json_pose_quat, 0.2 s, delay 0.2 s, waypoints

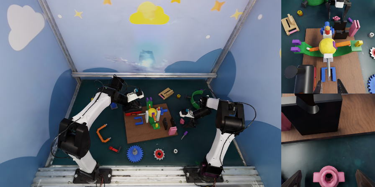R 329 -256 23, -3 68 -73, 100 5 0, 82. L 334 68 204, 12 -72 -68, -99 -16 0, 23. Camera -132 60 879, 64 -2 -77, -1 -100 2
{"right": {"position": [0.329, -0.256, 0.023], "rotation": [0.264, -0.640, -0.676, -0.253], "gripper": 0.082}, "left": {"position": [0.334, 0.068, 0.204], "rotation": [0.257, 0.700, -0.593, 0.304], "gripper": 0.023}}

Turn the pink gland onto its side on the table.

{"right": {"position": [0.328, -0.256, 0.023], "rotation": [0.264, -0.640, -0.676, -0.251], "gripper": 0.042}, "left": {"rotation": [0.255, 0.700, -0.594, 0.303]}}
